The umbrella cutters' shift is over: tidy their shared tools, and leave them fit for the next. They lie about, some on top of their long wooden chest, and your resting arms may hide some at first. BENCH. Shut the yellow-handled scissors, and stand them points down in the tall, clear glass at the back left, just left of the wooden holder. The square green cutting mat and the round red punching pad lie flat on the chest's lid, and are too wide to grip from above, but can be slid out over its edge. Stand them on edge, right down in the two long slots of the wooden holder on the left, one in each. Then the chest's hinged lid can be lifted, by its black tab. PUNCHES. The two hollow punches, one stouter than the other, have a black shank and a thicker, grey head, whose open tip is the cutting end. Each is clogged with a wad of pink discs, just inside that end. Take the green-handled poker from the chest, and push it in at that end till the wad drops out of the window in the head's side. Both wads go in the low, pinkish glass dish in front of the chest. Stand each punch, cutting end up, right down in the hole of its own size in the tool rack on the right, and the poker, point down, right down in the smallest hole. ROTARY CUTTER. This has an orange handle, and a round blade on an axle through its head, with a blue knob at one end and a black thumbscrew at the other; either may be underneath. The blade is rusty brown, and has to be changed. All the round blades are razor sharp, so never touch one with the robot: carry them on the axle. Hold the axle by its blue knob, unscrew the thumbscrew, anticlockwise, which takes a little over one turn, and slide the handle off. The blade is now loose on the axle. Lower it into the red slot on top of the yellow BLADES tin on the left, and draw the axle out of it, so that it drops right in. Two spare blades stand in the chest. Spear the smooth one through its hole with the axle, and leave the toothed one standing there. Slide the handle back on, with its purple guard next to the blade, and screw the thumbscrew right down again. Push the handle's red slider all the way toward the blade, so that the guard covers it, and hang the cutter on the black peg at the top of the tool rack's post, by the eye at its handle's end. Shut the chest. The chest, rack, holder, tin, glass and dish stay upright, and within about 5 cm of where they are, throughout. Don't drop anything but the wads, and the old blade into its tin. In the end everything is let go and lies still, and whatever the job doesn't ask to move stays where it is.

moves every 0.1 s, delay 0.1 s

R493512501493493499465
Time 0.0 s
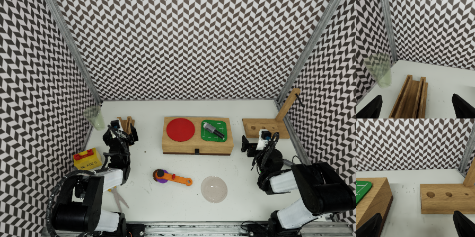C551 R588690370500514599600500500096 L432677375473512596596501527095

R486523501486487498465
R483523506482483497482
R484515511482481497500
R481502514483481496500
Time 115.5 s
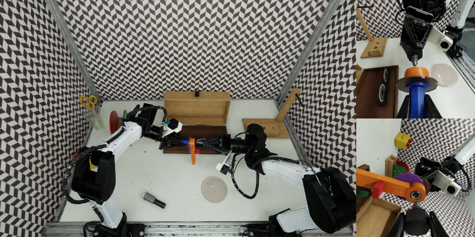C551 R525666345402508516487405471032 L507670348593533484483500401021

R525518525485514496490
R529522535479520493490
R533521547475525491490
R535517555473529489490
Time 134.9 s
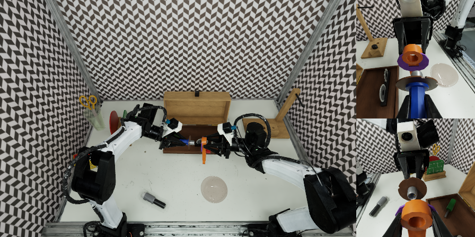C551 R525666347402510517518505598038 L507670348593533485483501401021

R506502492
R506501493
R506501493
R504501494
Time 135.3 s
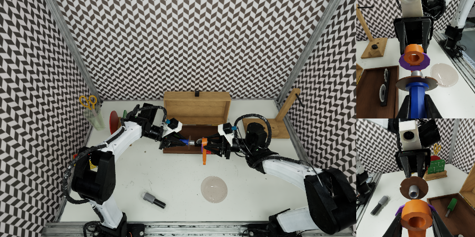C551 R526666346402510516517505598038 L507670348593533485483501401021

R502501496
R501501498
hold
hold
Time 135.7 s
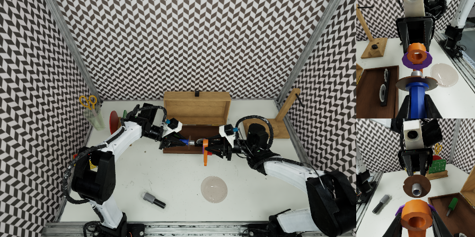C551 R527667345402510516516505599038 L507670348593533485483501401021

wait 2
R507501502499505499490 L501496501500500498490
R514502504497509499490 L501492503501500495490
R529501505496516498490 L502488506501500491490
R539500507495521498490 L502484508501499489490
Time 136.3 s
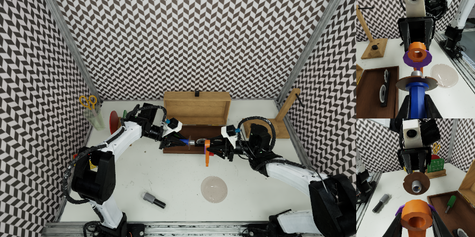C551 R531667344403511521522505597038 L507668349594531485483502401021

R553498506495527499490 L497485509501496489490
R561496506495530499490 L492488507501493489490
R566495506495532500490 L479491503501487492490
R567494507495533500490 L469488502503482493490
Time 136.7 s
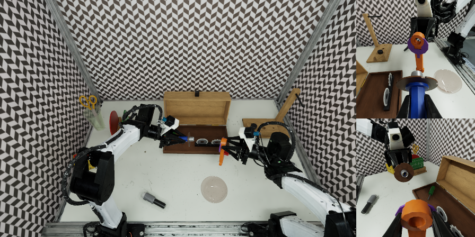C551 R550663345414511549550504587038 L505669350597522491491499400021

R567495506495533501490 L455489501504475495490
R568495506494533502490 L446493501504470497490
R567495506495532502490 L438499502503465499490
R565494506496531502490 L434503505503462500490
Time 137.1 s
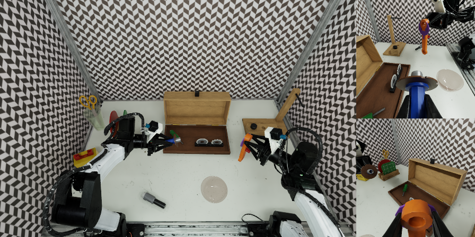C551 R570658346433509574574502567038 L490668348597519513514497401021

R557494506496527502490 L431505506503460501490
R550492505498524502490 L429506507503459501490
R537490505499518502490 L427505507503458502490
R528487504500513501490 L426505507503457502490
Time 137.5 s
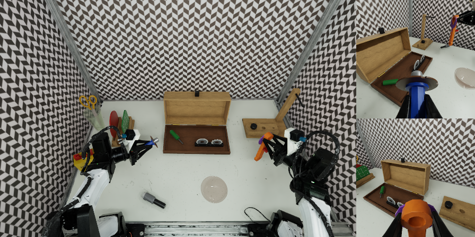C551 R589658346459511590591504541038 L465671347582519555556497417021

R517487504501508501490 L424505506503457503490
R511487504501505500490 L422506506503456503490
R506488504501503500490 L420505505504455503490
R505488504502503500490 L418504504504455503490
